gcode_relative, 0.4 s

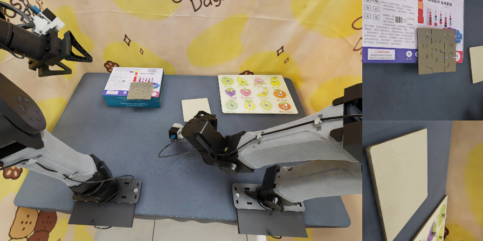R 235 -47 68, 89 10 -44, 44 7 90, 50. L 283 315 257, 41 -42 -81, 1 -88 47, 91. Camera -88 3 558, 54 4 -84, 5 -100 -1

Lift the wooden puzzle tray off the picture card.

M2
